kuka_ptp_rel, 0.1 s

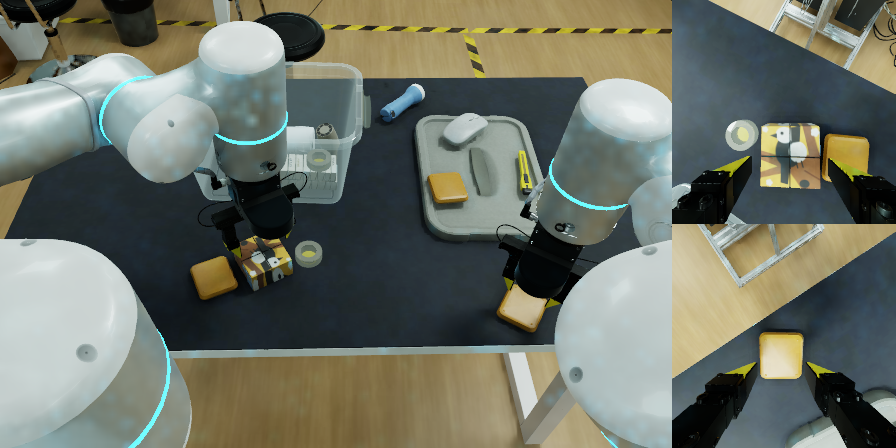R joints -124 75 -40 124 -82 57 -24, 539 -285 48, 0 0 -100, 55 84 0, 55. L joints 88 66 14 114 100 10 12, 637 148 68, 0 0 -100, -47 88 0, 81. Camera 53 44 795, 65 -2 -76, -2 -100 1

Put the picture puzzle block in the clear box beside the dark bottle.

R: GRIP(53.9)
L: PTP_REL {A1 -0.29, A2 -0.16, A3 0.54, A4 -0.30, A5 0.34, A6 0.26, A7 0.01}
L: GRIP(82.2)
